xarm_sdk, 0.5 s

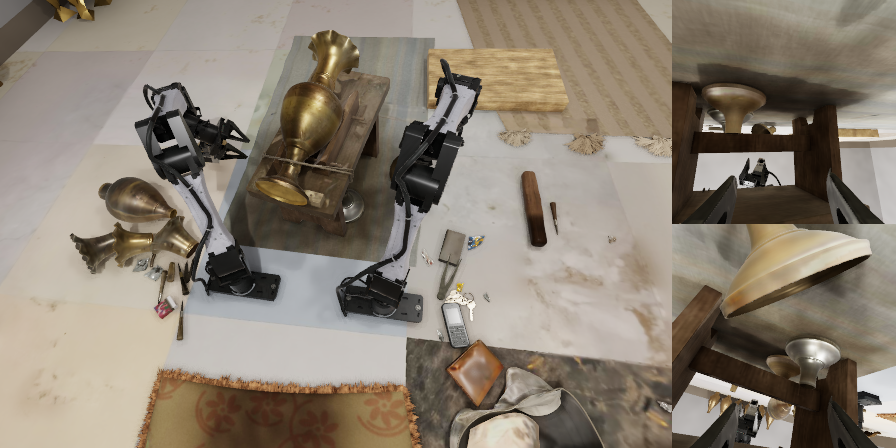R 373 -209 162, 4 53 -85, -94 -27 -22, 61. L 380 273 139, 17 -73 -67, 98 22 1, 62. Camera -247 -184 855, 48 16 -86, 17 -98 -8
right.set_servo_cartesian([373.3, -208.6, 162.1, -165.6, 29.0, -66.6])
right.set_gripper_position(566)
left.set_servo_cartesian([379.7, 273.1, 139.4, 179.0, 48.3, 101.7])
left.set_gripper_position(573)

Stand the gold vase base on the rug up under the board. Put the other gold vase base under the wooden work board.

right.set_servo_cartesian([402.8, -266.3, 140.8, -166.8, 18.8, -58.4])
right.set_gripper_position(576)
left.set_servo_cartesian([405.1, 344.8, 126.9, 180.2, 49.1, 115.3])
left.set_gripper_position(576)
